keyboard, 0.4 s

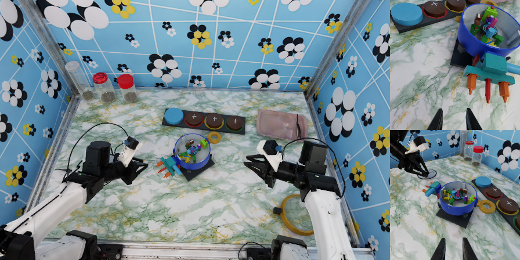R 174 671 339, -82 33 46, 49 0 87, 19. L -182 775 379, 62 60 50, 72 -19 -67, 25. Camera 884, 1 83 56, 100 -1 0

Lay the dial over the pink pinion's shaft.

R> x1 L> a32 f16 w15 k18 q22 z5
